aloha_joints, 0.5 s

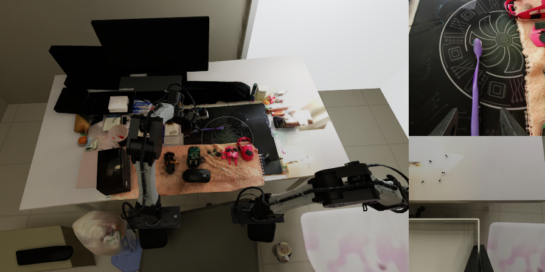R joints -91 114 79 -59 -34 -97, 89 -562 69, 56 4 -82, 8 -100 0, 2. L joints -11 120 81 -36 43 69, 397 13 56, 4 -70 -71, -100 -6 1, 47. Camera -148 12 968, 48 -2 -88, -4 -100 0
[-0.197, 2.098, 1.406, -0.631, 0.748, 1.208, 0.50, -1.585, 1.987, 1.383, -1.028, -0.601, -1.684, 0.02]

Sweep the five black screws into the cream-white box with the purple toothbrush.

[-0.203, 2.118, 1.418, -0.640, 0.799, 1.221, 0.49, -1.599, 1.981, 1.413, -1.095, -0.648, -1.705, 0.00]
